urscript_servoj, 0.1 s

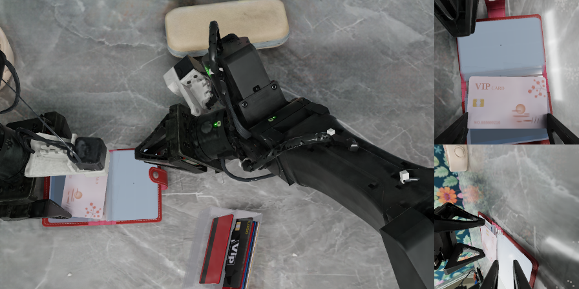R joints 31 136 94 -8 -46 47, 415 76 27, 1 84 -54, 0 -54 -84, 18. L joints -6 124 89 -57 28 90, 383 185 25, -8 -46 -89, -99 12 3, 85. Camera 156 1 752, 34 -2 -94, -6 -100 0
servoj([0.5383, 2.3737, 1.6379, -0.1398, -0.7988, 0.8249]) # right
rq_move(207) # right
servoj([-0.1093, 2.1578, 1.5518, -0.9918, 0.4824, 1.5790]) # left
rq_move(28) # left

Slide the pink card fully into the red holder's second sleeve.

servoj([0.5365, 2.3831, 1.6398, -0.1678, -0.7872, 0.8251]) # right
servoj([-0.1174, 2.1411, 1.5334, -0.9612, 0.4716, 1.5536]) # left
rq_move(42) # left
